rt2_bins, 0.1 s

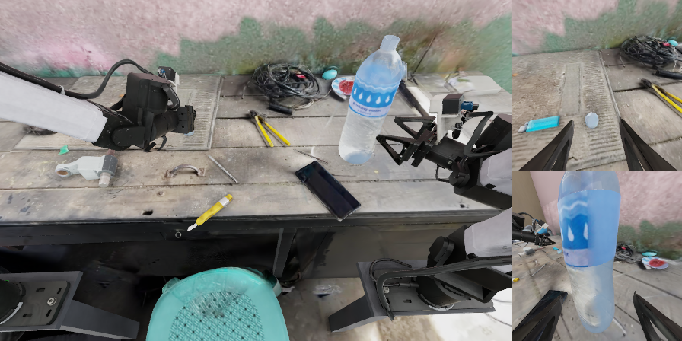R 314 -393 133, 75 66 -6, 66 -75 -4, 91. L 435 126 101, 88 -15 -45, -17 -99 0, 58. Camera -95 -56 483, 64 -3 -77, -3 -100 1

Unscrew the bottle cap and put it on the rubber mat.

0 126 126 128 128 129 128 1 128 128 128 128 128 128 93
